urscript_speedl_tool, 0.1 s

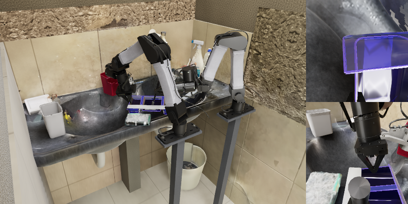R 18 537 1075, -98 17 4, 4 -1 100, 8. L -128 623 1128, 18 96 19, 98 -16 -14, 2. Camera 663, 0 49 87, 100 0 0

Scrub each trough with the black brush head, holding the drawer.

speedl(in_tool([0.011, 0.084, 0.005, -0.21, 0.02, 0.04]), a=5) # right
rq_move(255) # right
speedl(in_tool([0.000, 0.000, 0.000, 0.00, 0.00, 0.00]), a=5) # left
rq_move(255) # left
